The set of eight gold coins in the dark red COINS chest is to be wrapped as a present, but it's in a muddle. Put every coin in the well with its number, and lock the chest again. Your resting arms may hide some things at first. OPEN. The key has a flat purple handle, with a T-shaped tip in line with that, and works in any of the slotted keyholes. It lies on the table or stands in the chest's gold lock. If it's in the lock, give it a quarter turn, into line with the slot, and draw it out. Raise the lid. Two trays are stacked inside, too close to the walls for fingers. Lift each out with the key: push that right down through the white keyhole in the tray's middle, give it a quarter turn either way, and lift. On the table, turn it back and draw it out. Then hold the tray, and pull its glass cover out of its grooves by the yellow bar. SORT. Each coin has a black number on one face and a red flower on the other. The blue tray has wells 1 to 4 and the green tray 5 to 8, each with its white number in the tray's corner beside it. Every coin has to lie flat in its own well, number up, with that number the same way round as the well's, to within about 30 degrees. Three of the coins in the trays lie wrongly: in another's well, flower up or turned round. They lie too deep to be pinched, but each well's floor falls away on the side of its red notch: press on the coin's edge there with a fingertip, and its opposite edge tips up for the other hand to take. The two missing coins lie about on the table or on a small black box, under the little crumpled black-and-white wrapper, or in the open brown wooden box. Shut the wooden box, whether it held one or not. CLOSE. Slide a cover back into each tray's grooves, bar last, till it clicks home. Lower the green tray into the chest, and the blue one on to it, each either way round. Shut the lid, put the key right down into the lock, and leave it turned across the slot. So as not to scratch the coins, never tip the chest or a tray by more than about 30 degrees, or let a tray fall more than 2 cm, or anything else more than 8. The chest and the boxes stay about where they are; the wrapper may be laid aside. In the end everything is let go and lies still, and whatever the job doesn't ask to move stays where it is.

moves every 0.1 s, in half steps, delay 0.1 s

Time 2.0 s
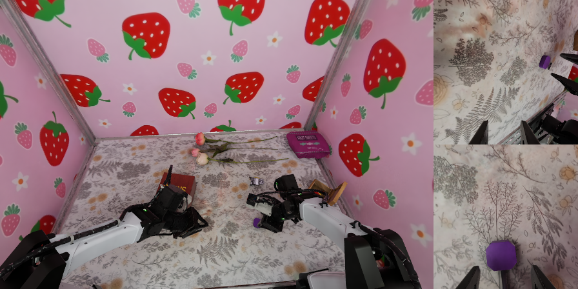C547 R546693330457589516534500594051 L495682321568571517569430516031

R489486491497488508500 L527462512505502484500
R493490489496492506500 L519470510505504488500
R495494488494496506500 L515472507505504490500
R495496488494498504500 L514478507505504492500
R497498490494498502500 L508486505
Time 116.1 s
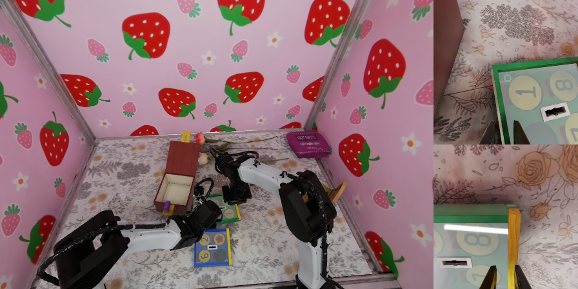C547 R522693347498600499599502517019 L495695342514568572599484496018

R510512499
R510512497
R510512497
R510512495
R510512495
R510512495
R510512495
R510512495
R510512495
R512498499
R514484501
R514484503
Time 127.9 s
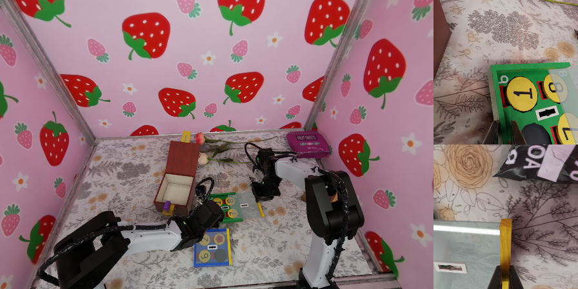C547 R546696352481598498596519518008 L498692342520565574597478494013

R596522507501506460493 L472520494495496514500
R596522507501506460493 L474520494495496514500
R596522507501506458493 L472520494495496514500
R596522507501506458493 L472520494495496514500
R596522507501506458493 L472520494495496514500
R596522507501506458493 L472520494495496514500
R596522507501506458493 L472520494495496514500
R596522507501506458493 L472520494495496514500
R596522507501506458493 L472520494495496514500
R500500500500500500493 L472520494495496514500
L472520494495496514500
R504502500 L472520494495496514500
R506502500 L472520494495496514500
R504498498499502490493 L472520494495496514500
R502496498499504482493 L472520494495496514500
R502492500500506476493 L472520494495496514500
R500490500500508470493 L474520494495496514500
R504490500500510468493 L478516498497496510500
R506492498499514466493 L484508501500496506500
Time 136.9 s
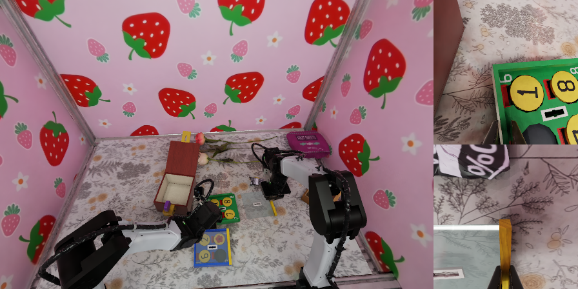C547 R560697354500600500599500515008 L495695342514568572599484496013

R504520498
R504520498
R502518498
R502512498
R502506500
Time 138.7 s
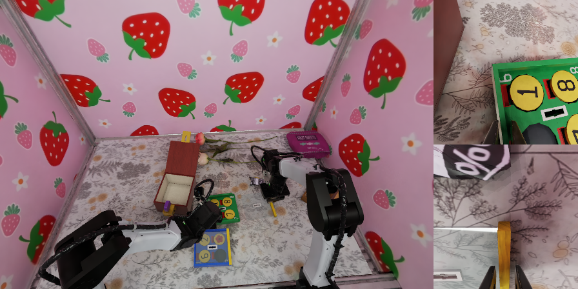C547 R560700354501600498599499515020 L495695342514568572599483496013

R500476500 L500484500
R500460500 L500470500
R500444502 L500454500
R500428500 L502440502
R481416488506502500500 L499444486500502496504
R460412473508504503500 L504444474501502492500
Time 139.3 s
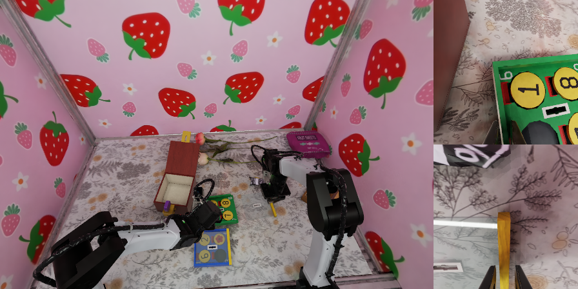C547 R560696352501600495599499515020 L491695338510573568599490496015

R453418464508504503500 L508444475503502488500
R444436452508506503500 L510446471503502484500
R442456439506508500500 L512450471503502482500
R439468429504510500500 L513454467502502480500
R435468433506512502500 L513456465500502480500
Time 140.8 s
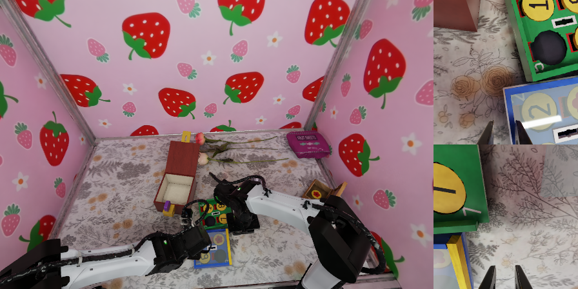C547 R524690316504600496599497512020 L482693311512585551599491491021

R468476473506514506500 L531460494506498476500
R468478473506512506500 L532462496506500474500
R470480476506510506500 L534462499506500474500
R473480482506508506500 L536462501508500475500
R477480486506508506500 L540458505510498475500
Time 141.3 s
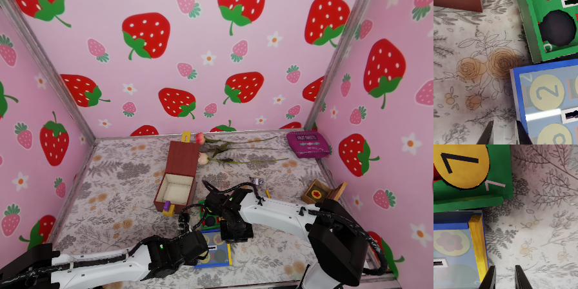C547 R520691311504600496600496507020 L480694306512588547599492491021

R479482490506506506500 L543454511512498473500
R479482490504506506500 L545452513512498471500
R477484490504504506500 L545452513512498471500
R479484490504504506500 L545452513512498471500
R480482494504504506500 L547452516512498471500
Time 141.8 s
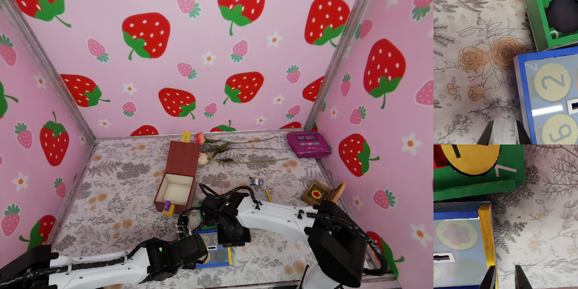C547 R518691308504600496600496506020 L480695304512588545599492491021

R484482499504504506500 L547452520512498471500
R486482503506504506500 L546452522514498473500
R488480503506502506500 L546452522514498473500
R488480503506502506500 L546452524514498473500
R488480503504500506500 L544454523514498473500
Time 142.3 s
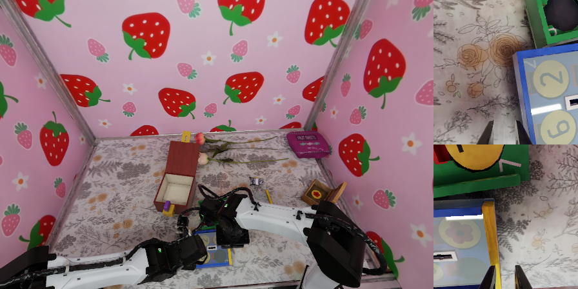C547 R517691308504600497600497505020 L480694304514588546599489491021

R490480503504500506500 L541462521512498477500
R490480503504500506500 L535472519509498483500
R492482503504500504500 L527480514507498488500
R494486502 L517486511505500492500
R500494500 L508494507
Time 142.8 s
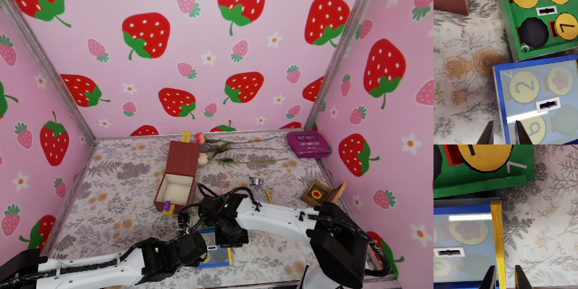C547 R515689308501600498600499504020 L486689306522584550597479491021

hold
R504500500 L496502502
L496502502
L496502500
L496502500
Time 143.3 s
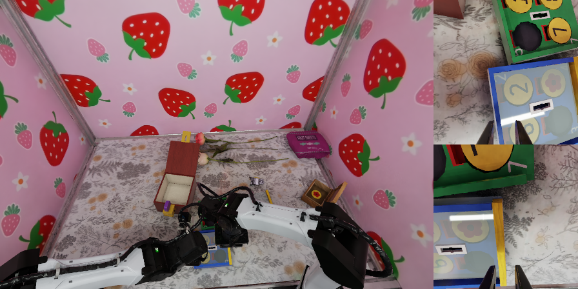C547 R516688308501600498600499504020 L486689307523584550597479490021

L496502500
L496502500
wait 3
R500510502 L498512498
R498518502 L498520498
R498524502500498500500 L498526498
R498530502 L496532496
R502534500500496498500 L494532496
R504538498498496496500 L494530496
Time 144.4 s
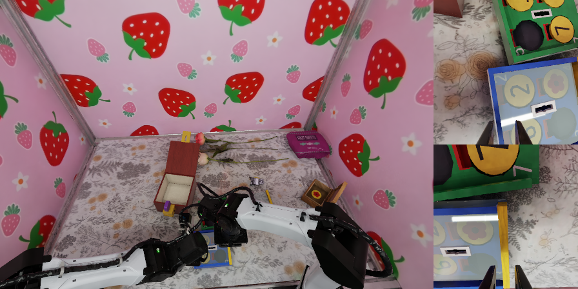C547 R515690308499600499600501504020 L486691307523584550597479490021

R504540498498494496500 L496530496
R502538498498494496500 L496530496
R504534498498494496500 L496526496
R504528498498496496500 L496518496
R506524496498496496500 L496514496
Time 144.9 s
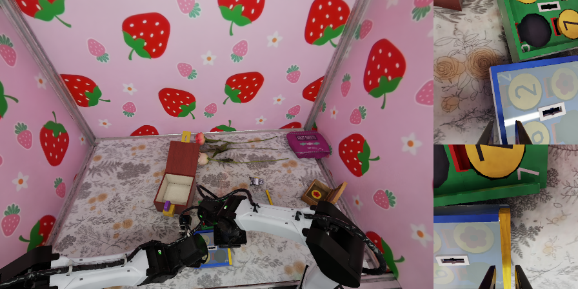C547 R514692309499600500600501505020 L486693307523583550597479490021

R508522495498496496500 L496514496
R508522495496496496500 L494514496
R508522495496496496500 L494514496
R506518496 L494514496
R504512498 L498508496
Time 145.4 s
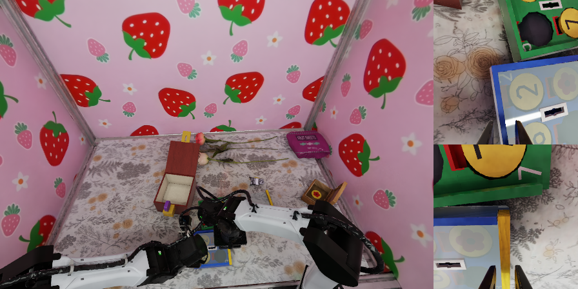C547 R515694308501600499600499507020 L485695306522584550598480490021

R502504500 L500504498
hold
hold
hold
R508500499500500500491 L494500500500498500491
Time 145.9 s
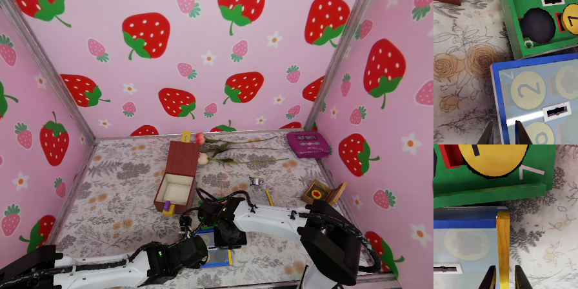C547 R515695308501600499600499508019 L486695306522584550597480490019

R516500499500500500491 L490500499500498500491
R522498500500500500495 L486500499500498500494
R530494502 L482498499
R540494503 L478498496
R548494502500502494500 L474498494
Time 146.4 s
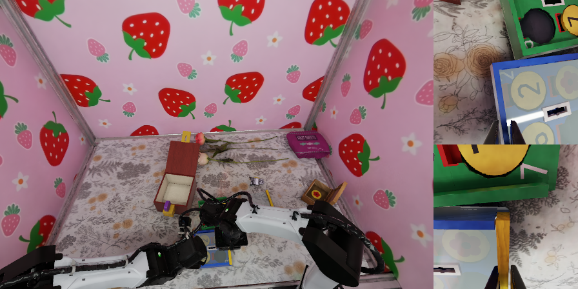C547 R516696308496600498600504509012 L486695306524583551597477490012

R556494502501502490500 L472500494
R560494501501502488500 L470504496497500508500
R556494500501502490500 L474506496497500508500
R548494500501500492500 L478506496497500510500
R544492499501500492500 L482506497497500510500
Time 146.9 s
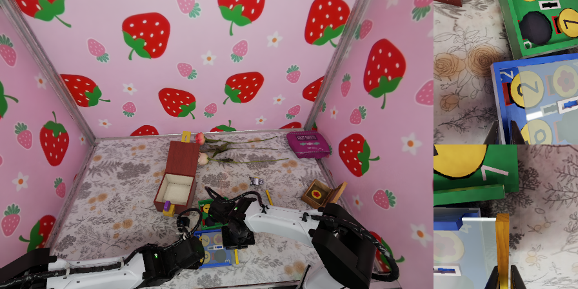C547 R522696309498600498600502508012 L485694306526582551597476490012

R540494499500500494500 L484506497497500510500
R538492499 L488506497497500510500
R536492501 L490506497497500510500
R534492501 L492506499497500510500
R532492500 L494506500497500510500
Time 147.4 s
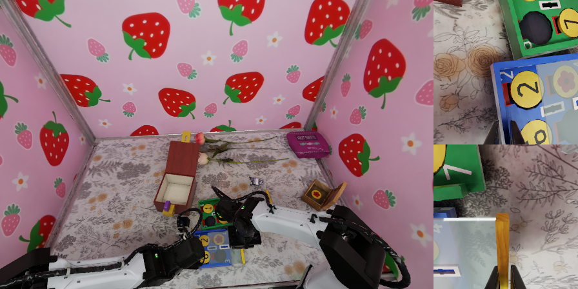C547 R527696309499600498600501508012 L486695306525582551597476491012

R526492500 L494504500497500508500
R520492500 L494502500497500508500
R514492499 L492500499497500508500
R514492499 L492500499497500508500
R514492499 L492500499498500506500
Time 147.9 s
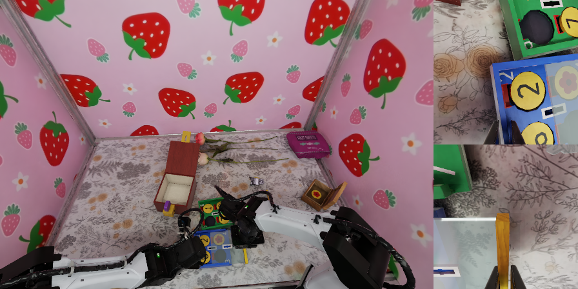C547 R529696309499600498600501508012 L486695306524582551597477491012

R512492499 L492500499498500506500
R506494498 L492500497498500506500
L494500498
L494500498
L496502500
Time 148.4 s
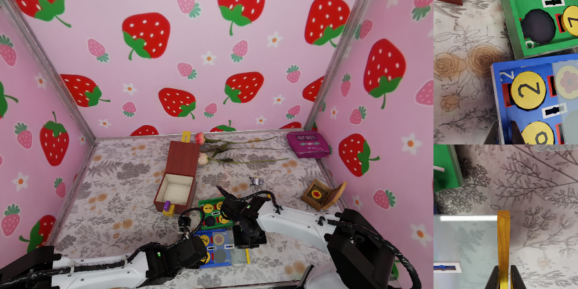C547 R531695309501600498600499508012 L485695306523583550597479491012

hold
hold
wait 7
R498500502500500500488
R498500502500500500488
R498500502500500500493
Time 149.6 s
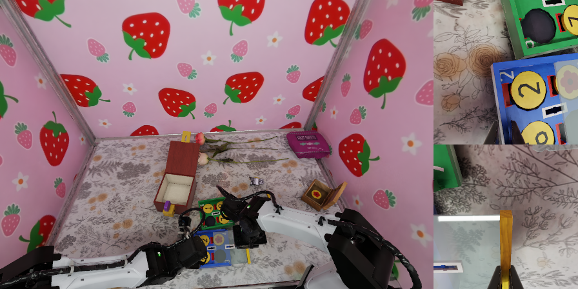C547 R531695309501600498600499508008 L485695306523583550597479491012

R498500502500500500493
R498500502500500500493
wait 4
R514500503
R530500504
R546500504
R556500502
R560500503
R556500504
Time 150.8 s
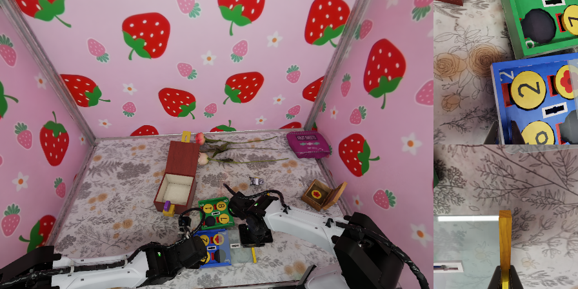C547 R539694310501600498600499507008 L485695306523583550597479491012

R552500504
R544500503
R536500499
R525502494500494500493
R521502494498494500493
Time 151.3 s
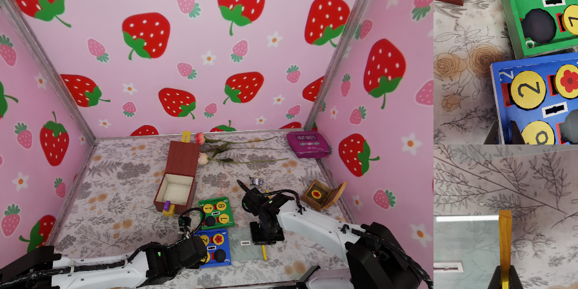C547 R546694312501600499600499505008 L485695306522583550597480491012

R521504494
R523504494
R523502492
R523502492
R519502493
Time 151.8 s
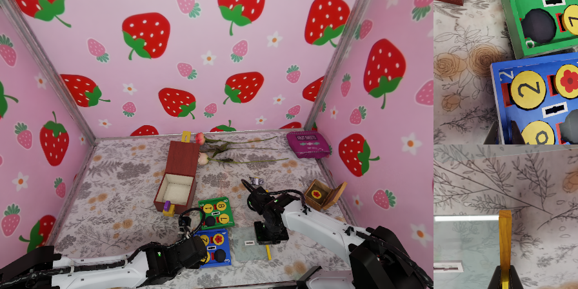C547 R549694312501600499600499506008 L485695306522583550597480491012

R513504493
R507504490
R505504490
R505504490
R505502492
